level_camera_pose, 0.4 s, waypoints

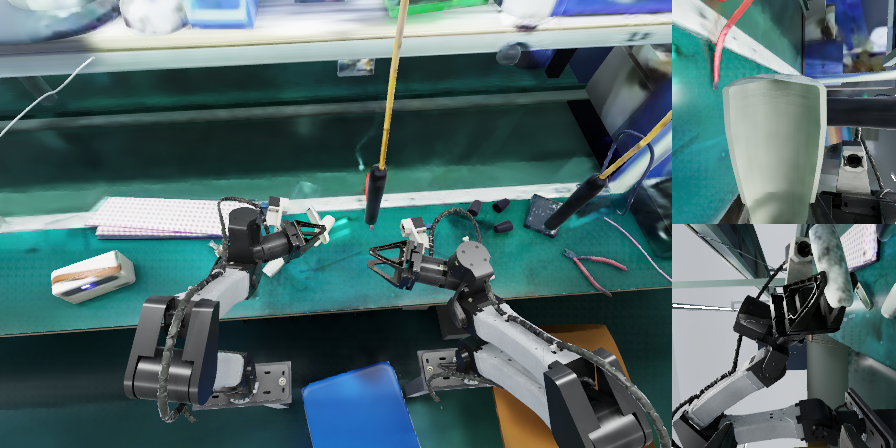R 76 693 294, -97 2 24, 2 100 -4, 59. L -41 747 382, 86 27 44, 30 -96 2, 32. Camera 895, 0 88 48, 100 0 0
R519673324403502524502600496059 L490687345586527544530404502032

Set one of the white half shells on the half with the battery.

R519672323403501524500600499058 L501677330597509521509400497028
